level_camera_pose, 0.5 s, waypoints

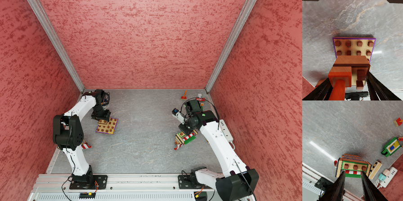R 200 701 372, -10 94 32, 71 -16 69, 37. L -318 806 481, 0 100 -1, 99 0 -13, 63. Camera 893, 1 77 63, 100 -1 0
R550675343490594532571484569037 L420702370500600499599500487063

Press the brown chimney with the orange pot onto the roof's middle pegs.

L422706370499600500599501486050
